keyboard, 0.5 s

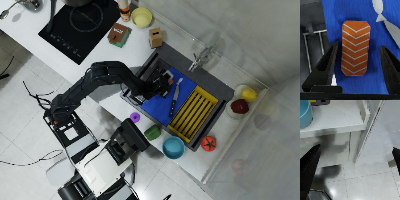R 113 967 -271, 64 53 56, 67 -1 -74, 93. L 86 1088 300, 51 74 44, 66 -2 -75, 54. Camera 1320, 0 98 19, 100 0 0

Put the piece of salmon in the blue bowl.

L> d1 f2 x12
